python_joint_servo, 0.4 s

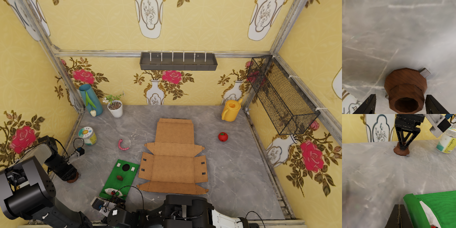R joints 85 134 73 43 25 -2, 123 274 45, 50 82 -30, 87 -47 17, 0. L joints 33 100 63 -51 -1 67, 253 476 35, 1 2 -100, -56 -83 -2, 59. Camera -68 -16 845, 66 -2 -75, -2 -100 1
right.servo_j([1.478, 2.346, 1.271, 0.744, 0.441, -0.029])
right.gripper.move(0.000)
left.servo_j([0.579, 1.748, 1.101, -0.895, -0.013, 1.177])
left.gripper.move(0.059)

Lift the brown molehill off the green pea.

left.servo_j([0.583, 1.750, 1.086, -0.899, -0.008, 1.189])
left.gripper.move(0.060)
